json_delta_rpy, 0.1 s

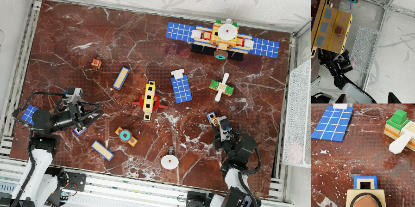R 308 -280 47, 75 44 -50, 50 -87 -1, 31. L 270 159 238, 44 -89 -5, 30 10 95, 39. Camera 126 -62 1361, 17 3 -98, 15 -99 0

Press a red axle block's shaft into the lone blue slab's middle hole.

{"right": {"grip": 0.00}}
